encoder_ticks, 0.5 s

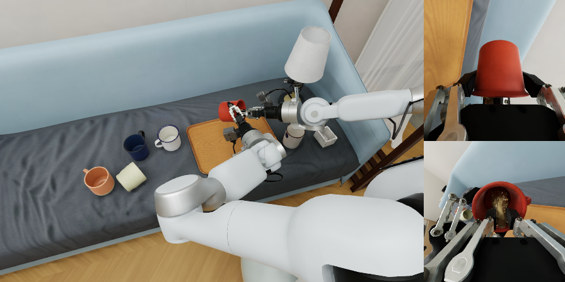R joints -6 65 -64 77 102 6 7, 595 119 196, 58 69 -43, 43 -71 -55, 22. L joints 17 -53 61 -90 157 -42 46, 611 130 193, 95 0 -31, 30 32 90, 83. Camera 12 406 974, 52 -17 -84, -31 -95 0
1974,2786,1315,2921,3208,2115,2125,22,2246,1440,2745,1029,3831,1575,2570,83

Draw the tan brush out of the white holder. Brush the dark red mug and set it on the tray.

2109,2815,1109,2917,2698,2112,2210,0,2246,1440,2746,1028,3832,1578,2568,42
